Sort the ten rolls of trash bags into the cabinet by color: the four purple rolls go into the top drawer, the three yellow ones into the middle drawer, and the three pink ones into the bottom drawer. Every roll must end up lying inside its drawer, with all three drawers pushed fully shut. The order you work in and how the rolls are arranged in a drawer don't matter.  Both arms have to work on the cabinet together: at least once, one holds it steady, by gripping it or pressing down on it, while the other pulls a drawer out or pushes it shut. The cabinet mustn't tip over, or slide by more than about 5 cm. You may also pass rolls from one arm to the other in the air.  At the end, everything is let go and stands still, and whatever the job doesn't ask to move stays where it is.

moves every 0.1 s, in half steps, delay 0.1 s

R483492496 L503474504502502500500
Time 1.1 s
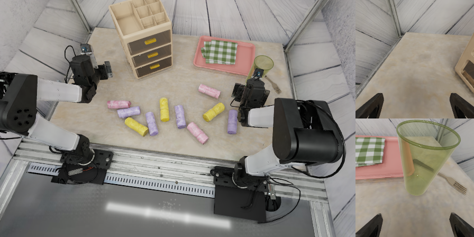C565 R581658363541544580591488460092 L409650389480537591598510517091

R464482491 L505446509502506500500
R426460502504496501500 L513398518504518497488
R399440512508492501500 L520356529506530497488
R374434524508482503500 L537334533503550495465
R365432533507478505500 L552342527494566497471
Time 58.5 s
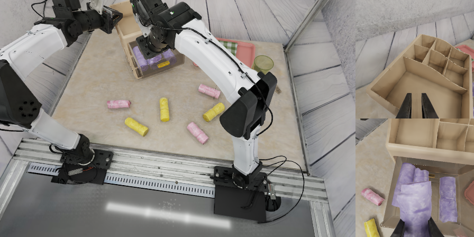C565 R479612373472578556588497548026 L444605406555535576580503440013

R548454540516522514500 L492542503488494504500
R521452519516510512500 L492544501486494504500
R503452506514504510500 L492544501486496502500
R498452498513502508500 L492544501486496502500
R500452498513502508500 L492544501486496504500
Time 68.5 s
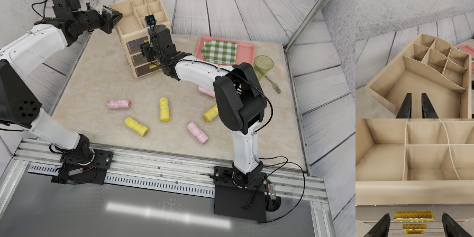C565 R472629396463538585591499540071 L444605407554535576581504441013

R524494440 L496542499486496502500
R531502431503500504500 L496542499486498502500
R529516429503502506500 L496542499486498502500
R514556468503500506500 L496542499488498502500
R501590506 L496540499488496502500
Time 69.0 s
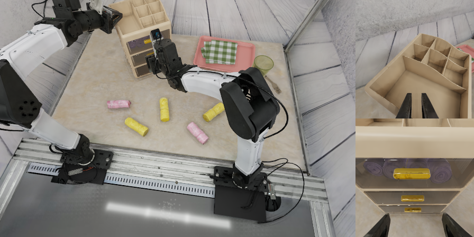C565 R477635385463540584591498541071 L444605407554535576581504441013

R484564545503500506500 L496542499488496502500
R474544558501496504500 L496542499486498502500
R477510556 L496542499486498502500
R483480549505496505500 L496542499486498502500
R487488520 L496542499488496502500
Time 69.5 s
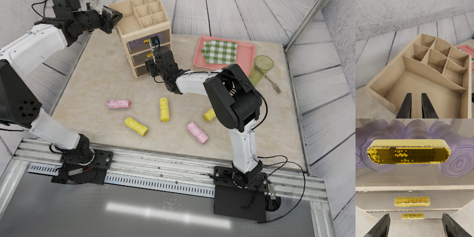C565 R473641395463535586592500539071 L444605407554535576581504441013

R490512499498498498500 L496540499488496502500
R495530491494498497500 L496542499486496502500
R497530492494498497500 L496542499486498502500
R499530494494498497500 L496542499486498502500
R499530494494498497500 L496542499488498502500
R499530494494498497500 L496540499488496502500
R499530494494498497500 L496542499486496502500
R499528494494498497500 L496542499486498502500
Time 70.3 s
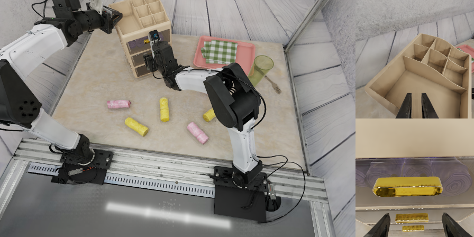C565 R472640396463534586592500539071 L444605407554535576581504441013

R499520494495498497500 L496542499486498502500
R499514494 L496542499488498502500
R499512494 L496540499488496502500
R499512494 L496542499486496502500
R499512492 L496542499486496502500
R499512494 L496542499486498502500
R499512494 L496542499488498502500
R499510494 L496542499488498502500
R501512494 L496542499486496502500
R499512494 L496542499486496502500
R501510494 L496542499486498502500
R499510494 L496542499488498502500
R499510494 L496542499488496502500
R501510494 L496542499486496502500
R501510494 L496542499486498502500
R501510496 L496542499486498502500
R501508496 L496542499488498502500
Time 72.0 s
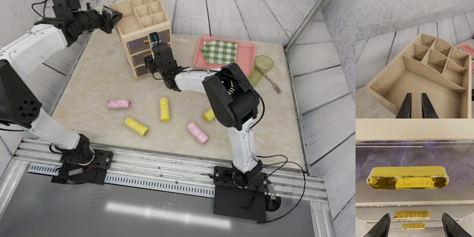C565 R472642396463535586592500540071 L444605407554535576581504441013

R499508496 L496540499488496502500
R492506503498502498500 L496542499488496502500
R483504508498506500500 L496542499486498502500
R483500508498506500487 L496542499486498502500
R489492508500506500487 L496542499486498502500
R499484508502506502492 L496542499488496502500
R503482510502506502500 L496540499488496502500
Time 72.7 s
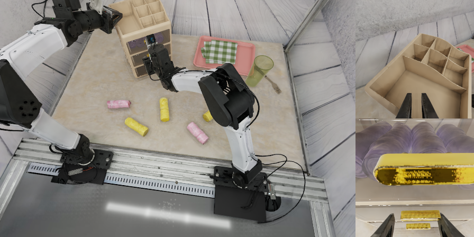C565 R470644396464537585592499539059 L444605407554535576581504441013

R503482510502506502500 L496542499486496502500
R503482508 L496542499486498502500
R503484508502504502479 L496542499486498502500
R501484508503504504479 L496542499488498502500
R499484506503502504489 L496540499488496502500
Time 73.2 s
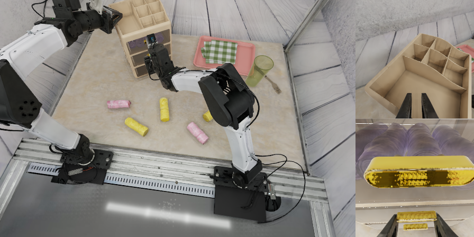C565 R471644397466537586593498537047 L444605407554535576581504441013

R497484505501500504491 L496542499486496502500
R497484505501500504491 L496542499486498502500
R495484505501500504491 L496542499486498502500
R497484505 L496542499488498502500
R497484505 L496540499488496502500
R508484483 L496540499488496502500
R520486459503500506490 L496542499486496502500
R537486418 L496542499486498502500
R551486388 L496542499486498502500
R556484381 L496542499488498502500
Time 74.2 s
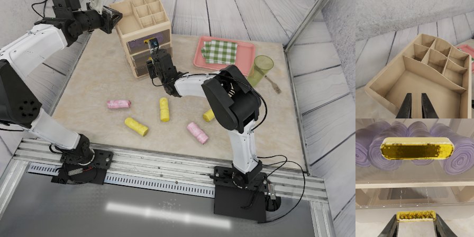C565 R475644386466536587593498538047 L444605407554535576581504441013

R554484383 L496540499488496502500
R545482405 L496542499486496502500
R536482422 L496542499486496502500
R525482446 L496542499486498502500
R519482459 L496542499488498502500
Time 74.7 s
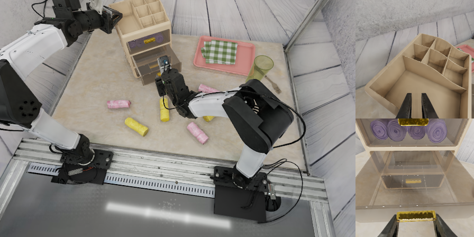C565 R484644368466536587593498538047 L444605407554535576581504441013

R511480474501502504514 L496542499488498502500
R504480485 L496542499486496502500
R503480490503500504496 L496542499486496502500
R507478493503502504486 L496542499486496502500
R507478495503502506492 L496542499488496502500
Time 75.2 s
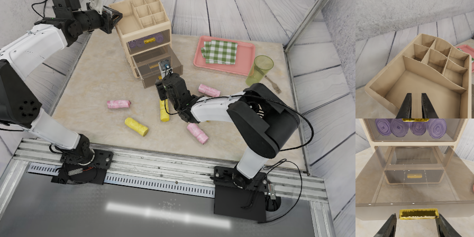C565 R485645365466537586593498537051 L444605407554535576581504441013

R503478494 L496542499488496502500
R503478494 L496542499486496502500
R503478494 L496542499486496502500
R503478494503500506521 L496542499486496502500
R503478494503500506521 L496542499486496502500
R501478496503500506512 L496542499488496502500
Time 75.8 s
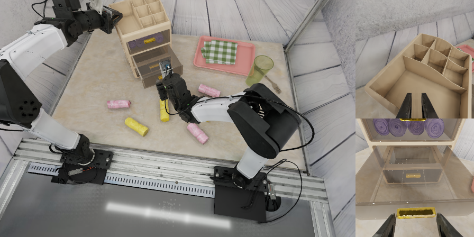C565 R485645365466537587593498537062 L444605407554535576581504441013

R501480496 L496542499488496502500
R499480496 L496542499486496502500
R499480496 L496542499486496502500
R509486475496504499500 L496542499486496502500
R518492453487508496500 L496542499486496502500
R518488425475518491500 L496542499488496502500
R516486409466530491500 L496540499488496502500
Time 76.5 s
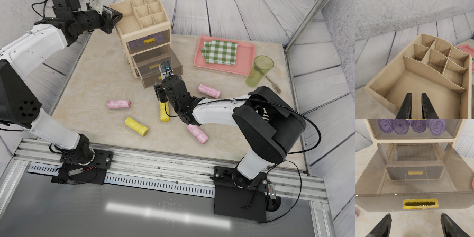C565 R485643359467542585593499537068 L444605407554535576581504441013

R513520403451540485494 L496542499486496502500
R513548407441546480494 L496542499486496502500
R521584422436544479495 L496542499486496502500
R527614430432542477500 L496542499486496502500
R538608456446534477500 L496542499488496502500
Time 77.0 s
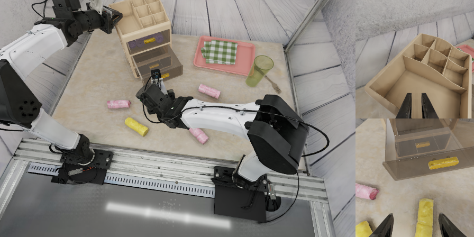C565 R479650342483569571598503520061 L444605407554535576581504441013

R535578479464526485500 L496542499488496502500
R529536490481516491500 L496542499486496502500
R518512496491510495500 L496542499486496502500
R512500502497506496500 L496542499486496502500
R509496505 L496542499486496502500
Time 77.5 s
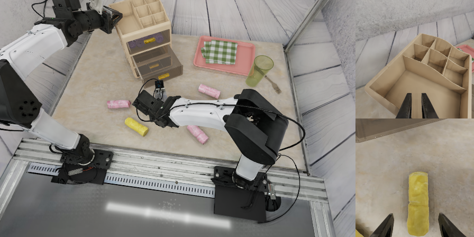C565 R483660338495579561599499511061 L444605407554535576581504441013

R509496505 L496542499488496502500
R507496505 L496542499488496502500
R507496505 L496542499486496502500
R507496505 L496542499486496502500
R509496505 L496542499486496502500
R507496505 L496542499486496502500
R507496505 L496542499488496502500
R505496507 L496542499488496502500
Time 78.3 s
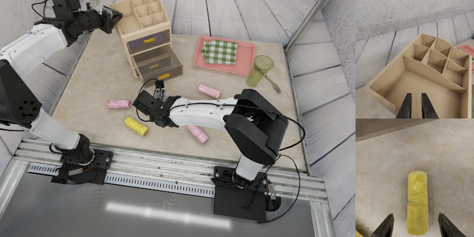C565 R483660338495580560599498510061 L444605407554535576581504441013

R505496507 L496542499486496502500
R505496507 L496542499486496502500
R505496507 L496542499486496502500
R505496507 L496542499486496502500
R505496505 L496542499488496502500
R506500503 L496542499488496502500
R504500501 L496542499486496502500
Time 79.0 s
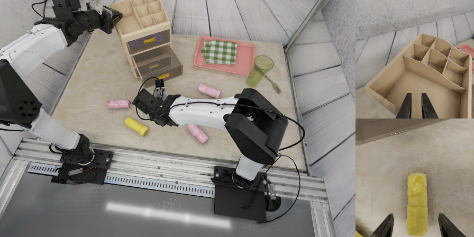C565 R483659339496580560599498510061 L444605407554535576581504441013

R504500501 L496542499486496502500
R504500501 L496542499486496502500
L496542499486496502500
L496542499488496502500
L496540499488496502500
L496542499486496502500
L496542499486496502500
L496542499486496502500
R499506518502500500500 L496542499486496502500
R493514533504500501500 L496542499488496502500
R498546533502500500500 L496542499488496502500
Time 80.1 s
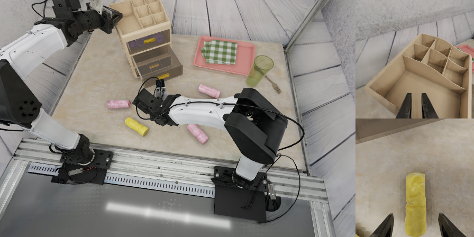C565 R484660340497580560600497509061 L444605407554535576581504441013

R503572522498496498500 L496542499486496502500
R501572508 L496542499486496502500
R502566498498494500500 L496542499486496502500
R495546495498494502500 L496542499486496502500
R491532495501494504500 L496542499488496502500
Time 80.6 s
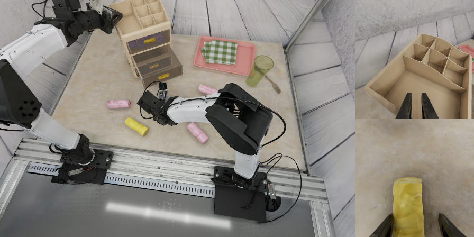C565 R486672344500580560600494507061 L444605407554535576581504441013

R491522495501494504466 L496542499488496502500
R495518493498494502466 L496542499486496502500
R499514490498494500482 L496542499486496502500
R501514490496494501500 L496542499486496502500
R501514490496494501500 L496542499486496502500
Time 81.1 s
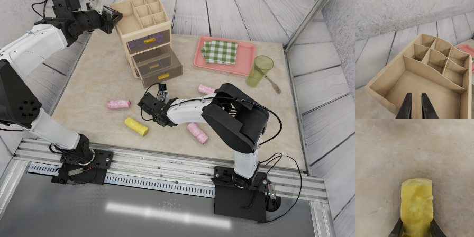C565 R485673344499579561600496507029 L444605407554535576581504441013

R501514490496494501500 L496542499486496502500
R501514490496494501500 L496542499488496502500
R501514490496494501492 L496540499488496502500
R501514490496494501492 L496542499486496502500
R500514488496494501494 L496542499486496502500
R501512490496496501495 L496542499486496502500
R501510490496496499494 L496542499486496502500
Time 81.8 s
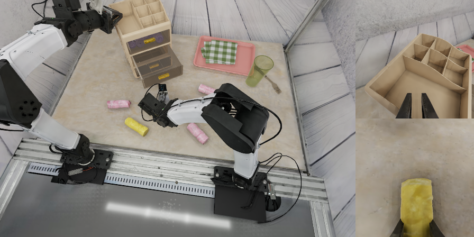C565 R485674344498579561600497508027 L444605407554535576581504441013

R501510490496496499504 L496542499488496502500
R501510490496496499500 L496542499488496502500
R501510490494496499500 L496542499486496502500
R493476493496496503500 L496542499486496502500
R486442498497494505500 L496542499486496502500
R481392497495488505500 L496542499486496502500
R480346499497482506500 L496542499488496502500
R484300498499476508500 L496542499488496502500
